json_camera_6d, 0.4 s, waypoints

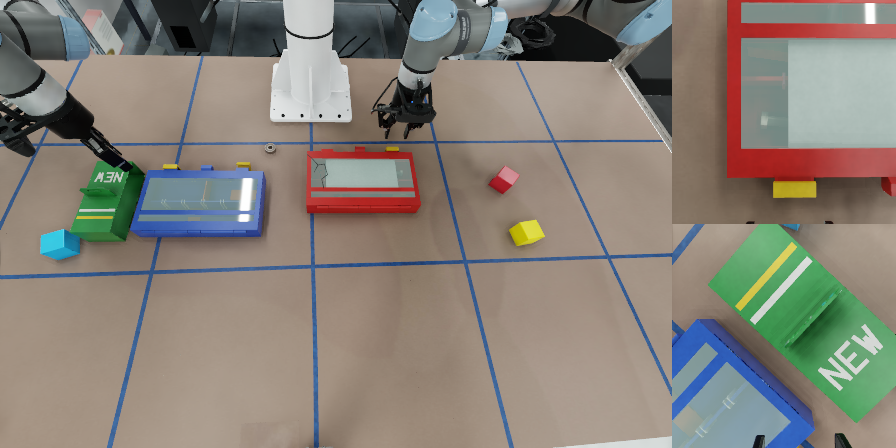R -510 -151 667, 5 39 92, -71 -63 31, 52. L 171 -256 803, -5 42 90, -100 -1 -4, 52. Camera 704, 5 -42 -91
{"right": {"position": [-0.510, -0.151, 0.667], "rotation": [-0.701, 0.669, -0.247, -0.712, -0.631, 0.310], "gripper": 0.052}, "left": {"position": [0.171, -0.256, 0.803], "rotation": [0.009, 0.906, -0.424, -0.999, -0.011, -0.045], "gripper": 0.052}}

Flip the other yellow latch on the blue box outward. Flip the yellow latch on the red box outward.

{"right": {"position": [-0.474, -0.175, 0.712], "rotation": [-0.357, 0.855, -0.376, -0.934, -0.332, 0.132], "gripper": 0.052}, "left": {"position": [0.172, -0.256, 0.803], "rotation": [0.009, 0.906, -0.423, -0.999, -0.011, -0.044], "gripper": 0.052}}
